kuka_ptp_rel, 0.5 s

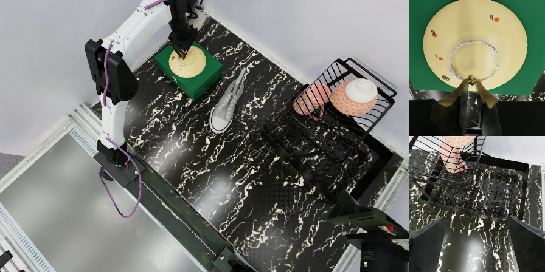R joints -3 62 73 -32 -14 -4, 335 -285 346, 92 19 -34, 20 -98 -2, 84. L joints 8 130 128 -76 1 7, 447 375 138, 23 2 -97, 3 -100 -1, 11. Camera 149 -5 763, 18 16 -97, 67 -74 0

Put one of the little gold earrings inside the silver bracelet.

L: PTP_REL {A1 -0.01, A2 -0.42, A3 -2.14, A4 1.69, A5 0.31, A6 0.08}
L: GRIP(0.0)
